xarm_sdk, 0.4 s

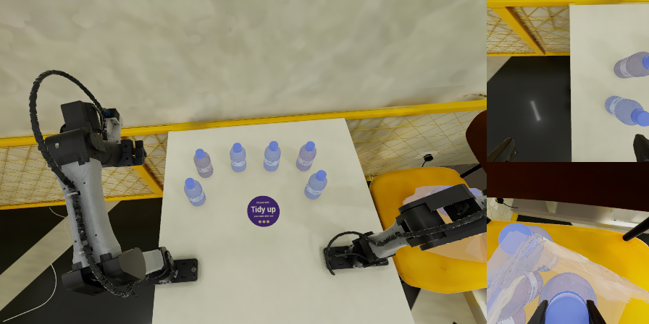R 68 -715 141, 11 -63 -77, -99 -17 0, 30. L 272 360 315, 46 1 -89, 2 -100 0, 93. Camera -119 46 919, 49 -1 -87, -7 -100 -3
right.set_servo_cartesian([68.4, -714.6, 140.6, -179.9, -39.4, -80.4])
right.set_gripper_position(277)
left.set_servo_cartesian([271.6, 359.6, 314.8, 179.9, -27.3, 0.9])
left.set_gripper_position(850)

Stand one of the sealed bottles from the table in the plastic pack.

right.set_servo_cartesian([67.0, -712.5, 121.2, -179.7, -38.7, -80.5])
right.set_gripper_position(0)
